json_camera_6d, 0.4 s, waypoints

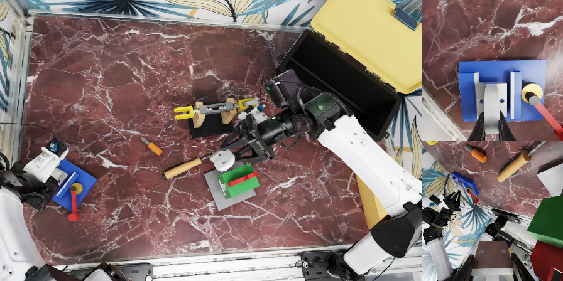R 43 27 699, -83 44 33, 55 64 53, 40. L -392 97 727, -5 -1 100, 83 56 5, 14. Camera 857, 17 -24 -96
{"right": {"position": [0.043, 0.027, 0.699], "rotation": [-0.018, -0.623, 0.782, 0.554, 0.645, 0.527], "gripper": 0.040}, "left": {"position": [-0.392, 0.097, 0.727], "rotation": [0.556, -0.831, 0.025, 0.829, 0.557, 0.048], "gripper": 0.014}}

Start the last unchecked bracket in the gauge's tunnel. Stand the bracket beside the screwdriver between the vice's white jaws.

{"right": {"position": [0.043, 0.027, 0.699], "rotation": [-0.018, -0.623, 0.782, 0.554, 0.645, 0.527], "gripper": 0.000}, "left": {"position": [-0.388, 0.101, 0.735], "rotation": [0.544, -0.838, 0.041, 0.838, 0.545, 0.029], "gripper": 0.000}}
